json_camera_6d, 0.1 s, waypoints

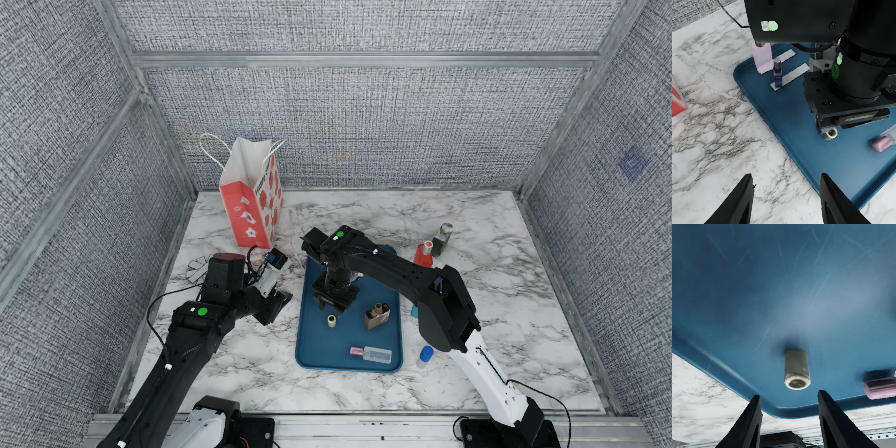R -12 219 898, -14 76 63, 86 41 -30, 40. L -126 153 796, 47 -1 88, 77 49 -41, 48. Camera 896, -1 -63 -78
{"right": {"position": [-0.012, 0.219, 0.898], "rotation": [0.488, -0.502, 0.714, 0.861, 0.412, -0.299], "gripper": 0.040}, "left": {"position": [-0.126, 0.153, 0.796], "rotation": [0.428, -0.872, -0.236, 0.771, 0.489, -0.409], "gripper": 0.048}}

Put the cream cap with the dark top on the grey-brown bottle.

{"right": {"position": [-0.007, 0.227, 0.900], "rotation": [0.492, -0.498, 0.715, 0.864, 0.383, -0.327], "gripper": 0.041}, "left": {"position": [-0.126, 0.153, 0.797], "rotation": [0.430, -0.872, -0.236, 0.771, 0.490, -0.406], "gripper": 0.049}}
